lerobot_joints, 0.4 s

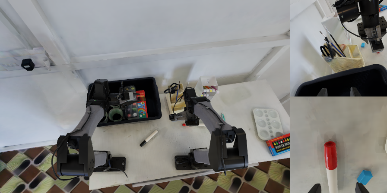R joints 5 79 46 -55 10 -83, 215 -235 55, 4 -16 -99, 100 -2 5, 43. L joints -3 77 45 -8 73 63, 287 57 214, 17 -96 -21, -92 -8 -39, 30. Camera -89 15 900, 49 0 -87, -2 -100 -2
{"right_j1.pos": 4.9, "right_j2.pos": 78.6, "right_j3.pos": 45.7, "right_j4.pos": -54.9, "right_j5.pos": 10.1, "right_j6.pos": -83.3, "right_grip.pos": 47, "left_j1.pos": -3.4, "left_j2.pos": 77.3, "left_j3.pos": 45.4, "left_j4.pos": -8.3, "left_j5.pos": 72.6, "left_j6.pos": 63.0, "left_grip.pos": 32}

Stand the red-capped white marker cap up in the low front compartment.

{"right_j1.pos": 5.0, "right_j2.pos": 79.4, "right_j3.pos": 46.6, "right_j4.pos": -57.7, "right_j5.pos": 10.3, "right_j6.pos": -83.2, "right_grip.pos": 48, "left_j1.pos": -3.4, "left_j2.pos": 77.3, "left_j3.pos": 45.4, "left_j4.pos": -8.3, "left_j5.pos": 72.6, "left_j6.pos": 63.0, "left_grip.pos": 32}
